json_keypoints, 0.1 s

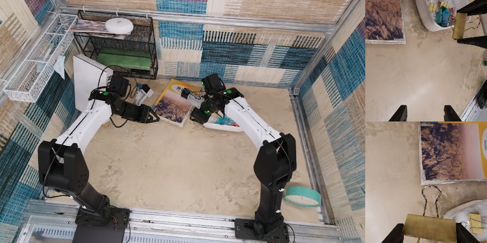R 413 -23 170, 27 45 -85, 91 -41 7, 52. L 353 144 201, 20 -69 -70, -39 -71 59, 38. Camera -99 0 928, 52 3 -85, 8 -100 1
{"right": {"points": [381.0, -76.7, 271.9, 380.8, -8.2, 167.1, 446.0, -37.3, 172.3]}, "left": {"points": [328.9, 226.8, 284.6, 342.1, 123.6, 218.1, 364.7, 165.0, 183.9]}}

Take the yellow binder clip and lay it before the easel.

{"right": {"points": [350.3, -69.5, 282.9, 355.5, 10.4, 188.9, 410.5, -7.2, 194.9]}, "left": {"points": [335.3, 212.6, 286.4, 331.9, 104.5, 226.7, 354.4, 141.2, 187.4]}}
